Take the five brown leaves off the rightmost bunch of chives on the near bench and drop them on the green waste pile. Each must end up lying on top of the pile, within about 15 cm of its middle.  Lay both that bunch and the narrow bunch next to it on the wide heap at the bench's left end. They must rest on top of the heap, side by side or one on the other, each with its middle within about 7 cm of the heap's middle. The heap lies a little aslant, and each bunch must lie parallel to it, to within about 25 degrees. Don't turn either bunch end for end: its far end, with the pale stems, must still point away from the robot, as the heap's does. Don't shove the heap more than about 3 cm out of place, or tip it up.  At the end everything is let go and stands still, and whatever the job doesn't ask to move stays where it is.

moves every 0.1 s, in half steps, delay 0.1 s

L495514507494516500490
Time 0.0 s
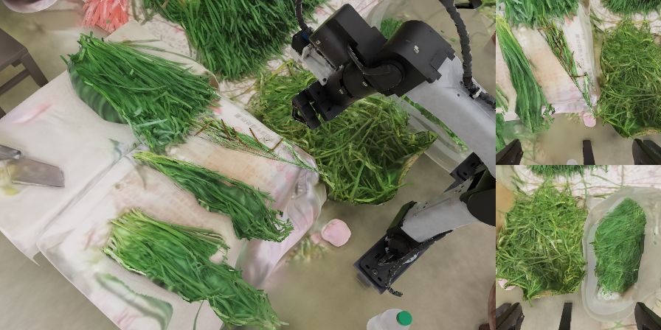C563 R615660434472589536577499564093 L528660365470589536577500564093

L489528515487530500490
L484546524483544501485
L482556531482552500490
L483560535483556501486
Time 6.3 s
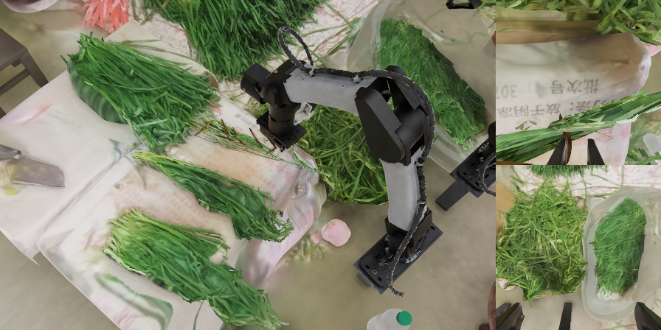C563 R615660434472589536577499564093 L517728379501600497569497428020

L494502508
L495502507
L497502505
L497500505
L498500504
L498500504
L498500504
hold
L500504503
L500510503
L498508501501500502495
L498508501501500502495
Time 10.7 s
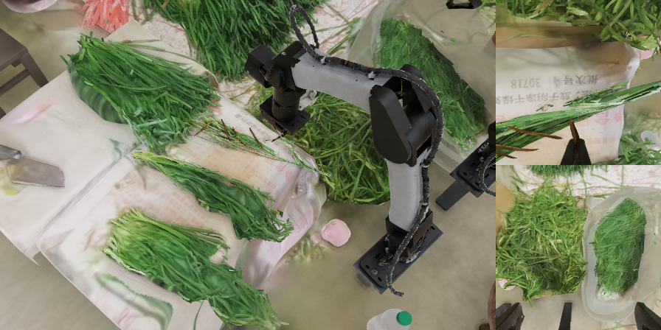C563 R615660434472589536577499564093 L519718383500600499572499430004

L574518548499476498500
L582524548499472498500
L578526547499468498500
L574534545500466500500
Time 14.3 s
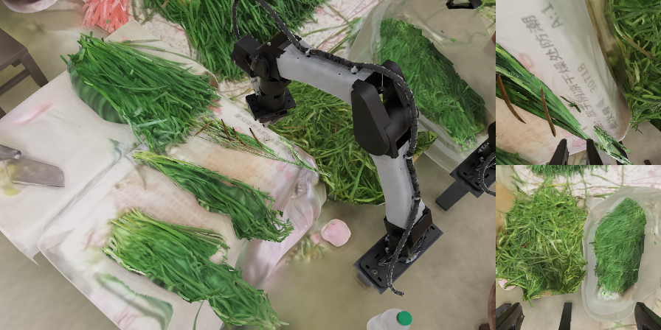C563 R615660434472589536577499564093 L510719389499600500593501536017

L483532489497488497500
L482534491497488497500
L481536493497488497500
L485532494499488498500
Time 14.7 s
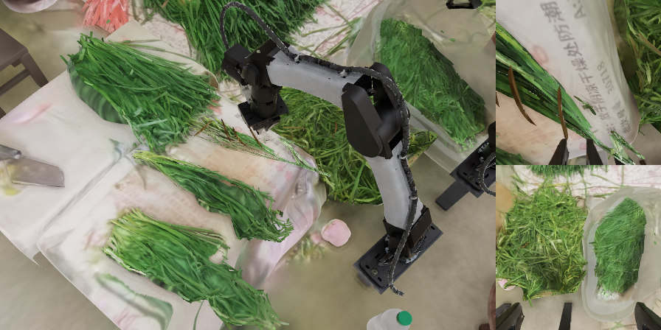C563 R615660434472589536577499564093 L506722386500600498591500541017

L489528499500492500500
L493526501
L497530500
L500536497
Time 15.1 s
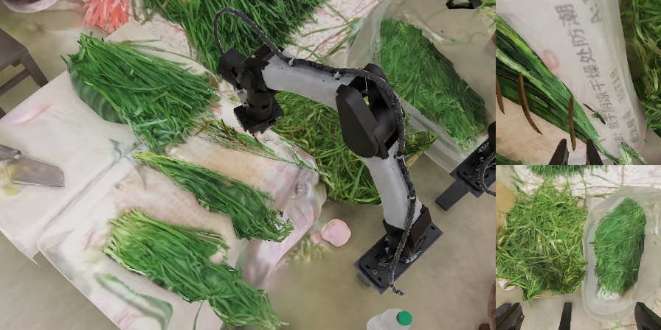C563 R615660434472589536577499564093 L504724387499600500590501544018

L503538495496498495500
L503534495496498495500
L503528495496498495500
L506524495
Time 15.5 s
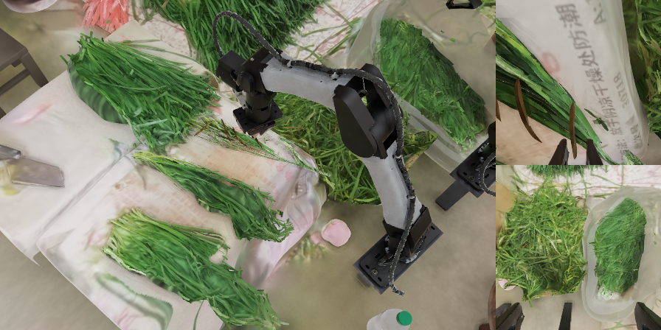C563 R615660434472589536577499564093 L504726387499600499590501544018

L506522495
L506522495
L506522495
L506520495
L505514496
L503506497
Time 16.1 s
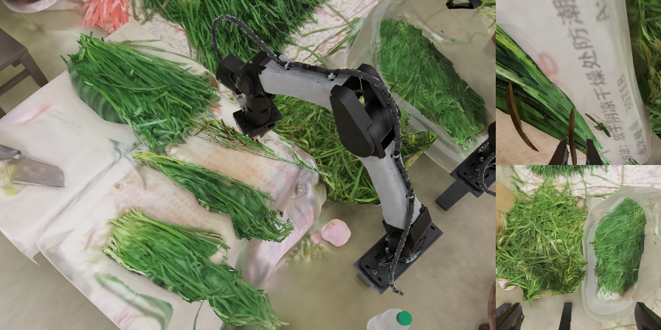C563 R615660434472589536577499564093 L504728386500600498590500544018

hold
hold
hold
hold
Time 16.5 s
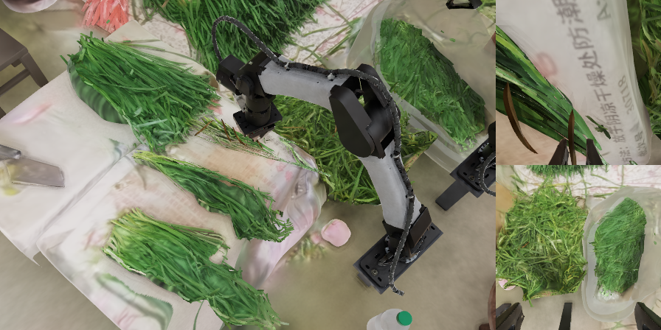C563 R615660434472589536577499564093 L504728386500600498590500545018

L502504499
L502510499
L502508499500500500495
L502506499500500500495
L502504499499500498493
L502504499499500498494
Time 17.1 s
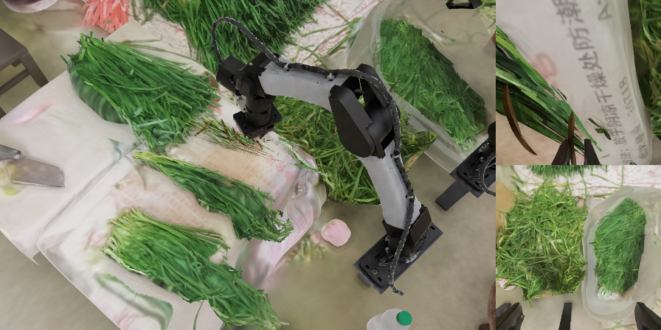C563 R615660434472589536577499564093 L504729386500600499589500545012

L502504499499500498495
L502504499499500498495
L502504499499500498495
hold
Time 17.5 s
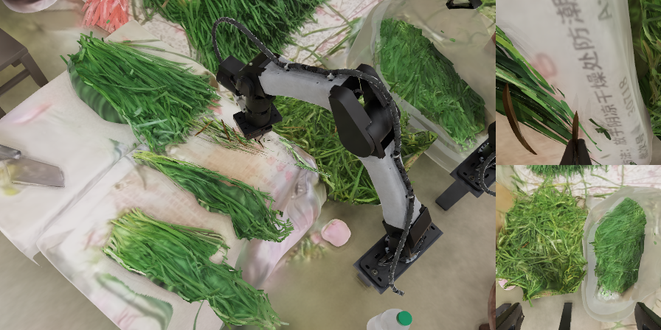C563 R615660434472589536577499564093 L504729386500600499589500545004

L502484499
L502464499
L509440505500500500506
L517418511
L514428514
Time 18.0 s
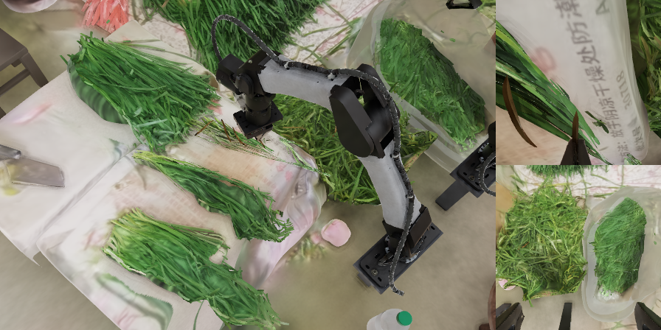C563 R615660434472589536577499564093 L505726386503600496589499546004

L509440514
L506452510504502505500
L502456512505502506500
L497456515506502508500
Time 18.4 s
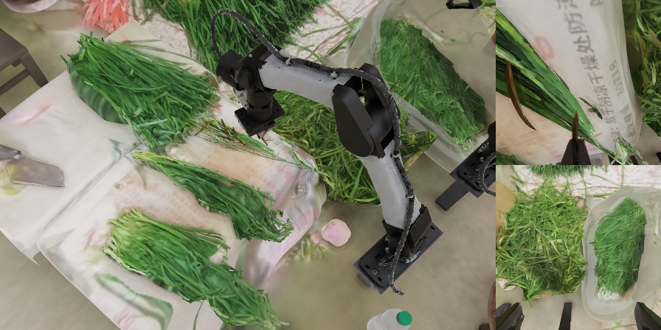C563 R615660434472589536577499564093 L506724385504600495589498546004

L496458517508502509500
L497462515508502509500
L498468510506502508500
L497476505504502505500
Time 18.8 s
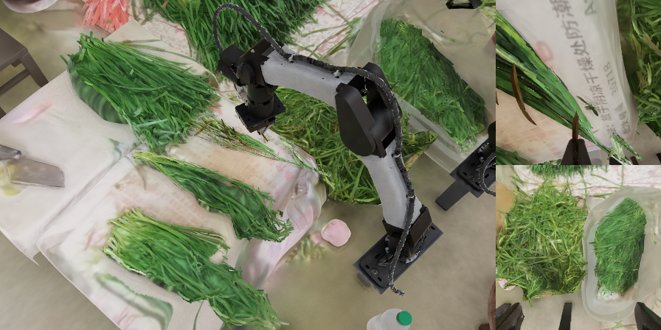C563 R615660434472589536577499564093 L506720387502600497589500545004

L496486501
hold
L500504497
L502504499
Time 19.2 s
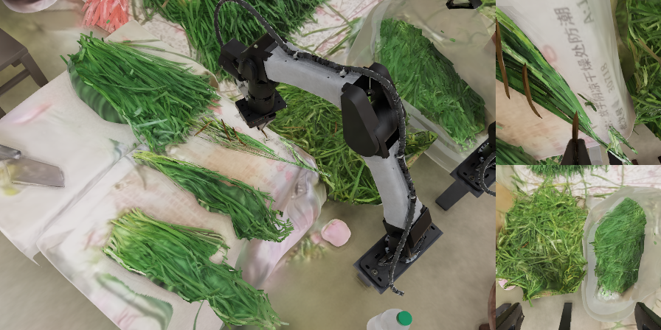C563 R615660434472589536577499564093 L506718387501600498589500545004

L502504499
L502504499
L500504500
L500504500
L500504500
L500504500
L500504500
L517506511
L536506524
L558510538500498500500
L571514545
L571514547503492503500
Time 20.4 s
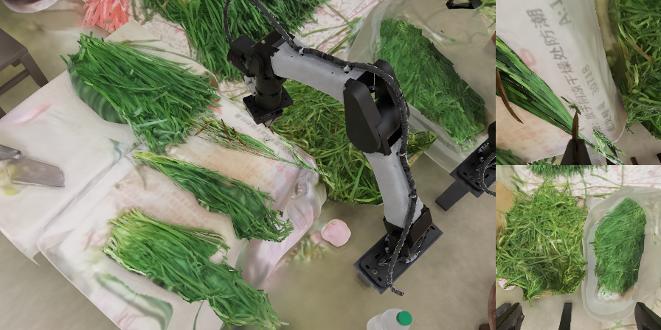C563 R615660434472589536577499564093 L514720392502600496591499542004

L565514550505490503500
L561518551505490503500
L561522551505490503500
L561528551505490503500
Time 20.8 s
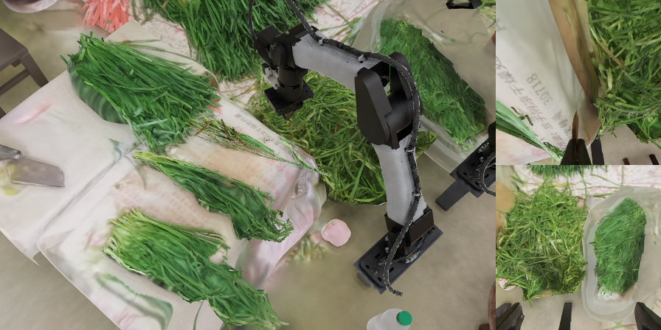C563 R615660434472589536577499564093 L525723400502600496591500542004

L562534549504488502500
L561540548504488502500
L561546548503488500500
L561556545500488500500
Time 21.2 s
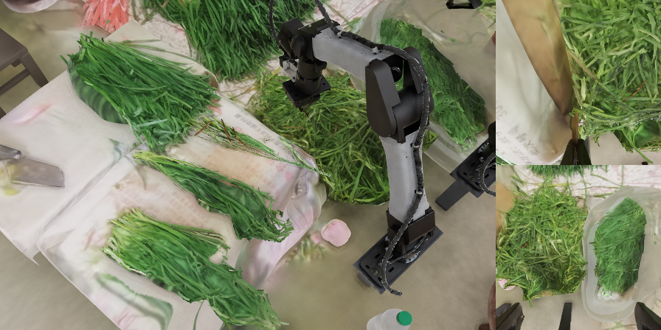C563 R615660434472589536577499564093 L536726408500600499590501543004

L561564545499490498500
L563574541496490498500
L562576539496490498500
L551568533496490498500
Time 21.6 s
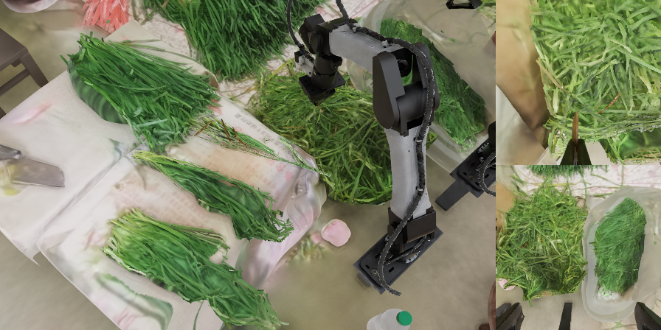C563 R615660434472589536577499564093 L547733415500600499590501543004

L543558529499490498500
L524544519499490498515
L510534512500490500515
L483516499499490498510
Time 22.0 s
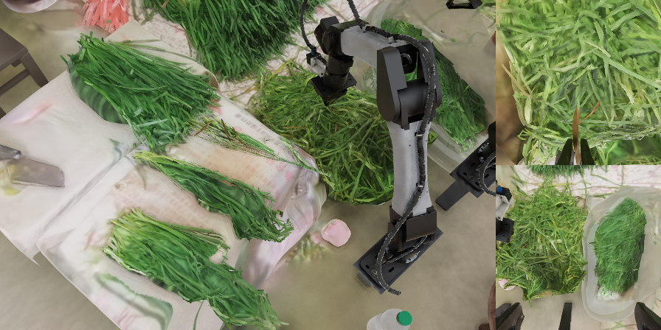C563 R615660434472589536577499564093 L553737419500600499590501544017

L466500487499492498500
L446486473499494498500
L431472464499494498500
L425460461
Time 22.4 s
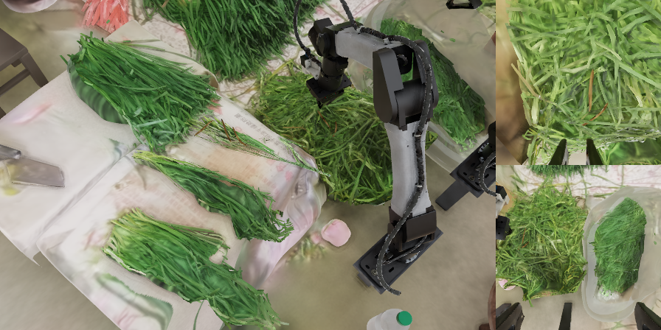C563 R615660434472589536577499564093 L547737416500600497588501548017

L427446462
L428440467
L428440467
L427448462
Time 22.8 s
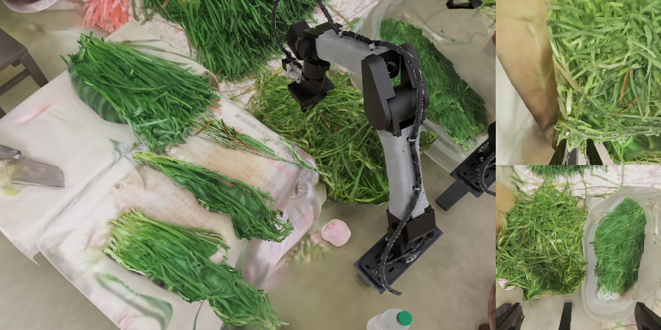C563 R615660434472589536577499564093 L536732410501600497587501549018

L427452460
L427456457500502500500
L426456458
L427460457
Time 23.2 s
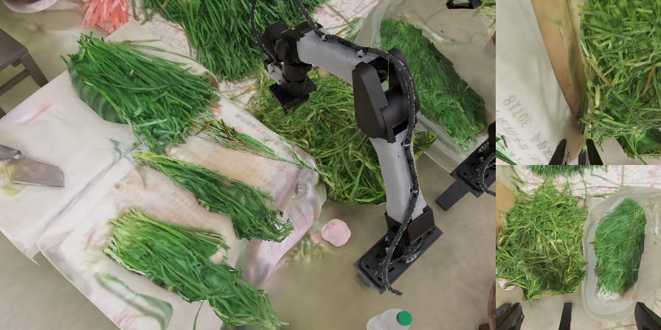C563 R615660434472589536577499564093 L522725404501600498587501550018

L426468455
L427478454
L426490452
L425502454496502495500
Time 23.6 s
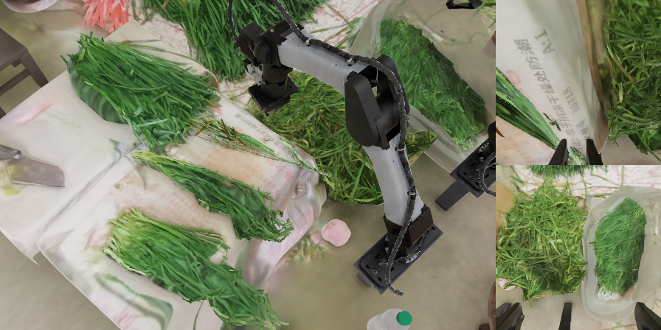C563 R615660434472589536577499564093 L509717398498600501587501550018

L427522454495502494500
L436536455494502492500
L454536463494504492500
L465540474495504494500
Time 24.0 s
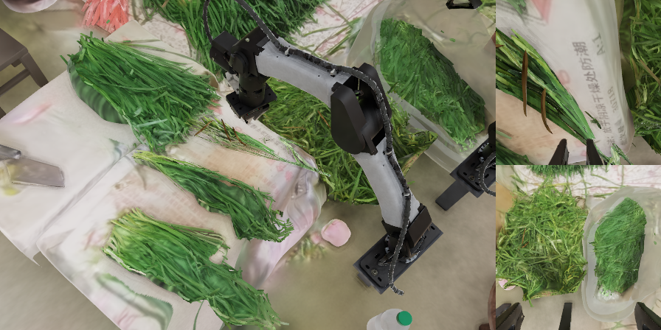C563 R615660434472589536577499564093 L498718391499600500586501551018

L472542482496504495500
L474544485
L473544486
L474540491
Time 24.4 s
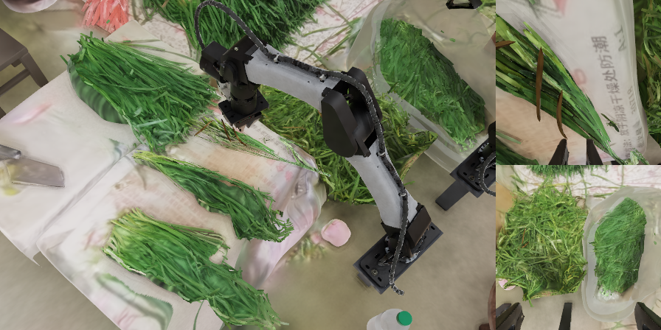C563 R615660434472589536577499564093 L495722388501600498587500549018

L479536494
L483536499
L486540499
L488544495
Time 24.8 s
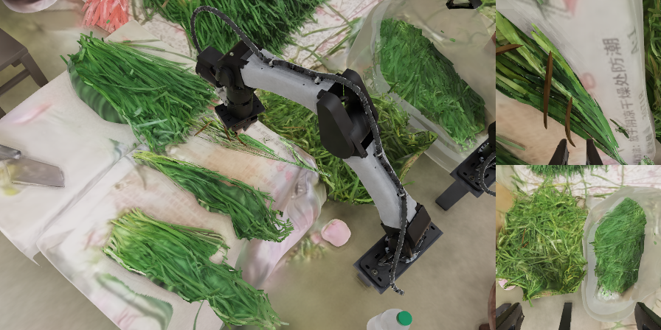C563 R615660434472589536577499564093 L493723388499600499587501549018

L491548492
L494546490496498495500
L495542491496496495500
L497538490496498495500
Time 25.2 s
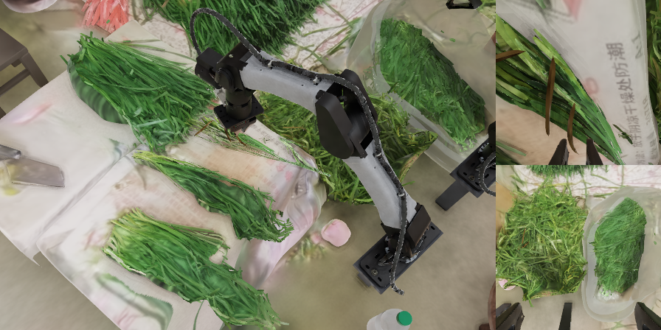C563 R615660434472589536577499564093 L493724388499600500587501548018

L498536491496498495500
L499536490496498495500
L498536491496498495500
L498532491496498495500
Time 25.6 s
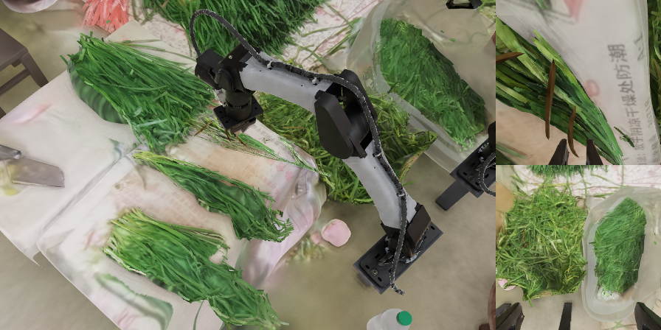C563 R615660434472589536577499564093 L493726388499600500587501549018

L498520494
L500506497
L500506497
L500504497
L500504497
L500504497
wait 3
L502508499
L500512500
L502510499499500498495
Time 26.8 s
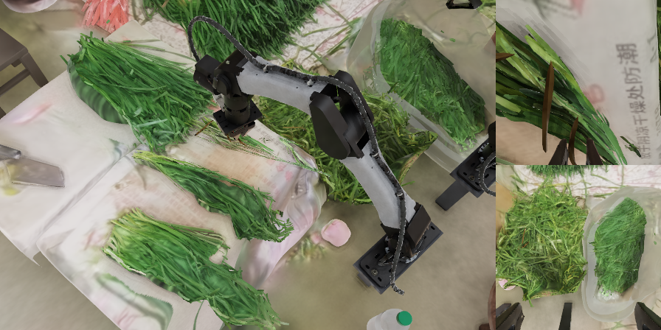C563 R615660434472589536577499564093 L493729388501600499587500549018

L502508499499500498495
L502508499499500498493
L502508499499500498494
L502508499499500498495
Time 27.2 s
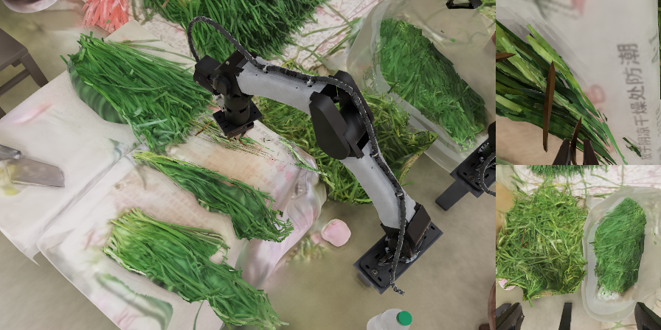C563 R615660434472589536577499564093 L492729388501600499587500549010

L502508499499500498495
L502508499499500498495
L502508499499500498495
L504488499
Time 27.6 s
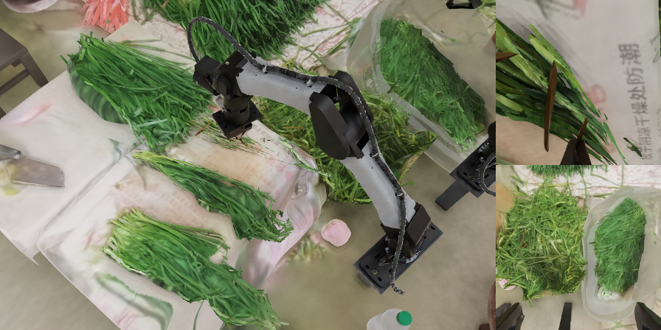C563 R615660434472589536577499564093 L492729388501600499587500549004

L503468500
L509444505
L519420510500500500506
L517424511
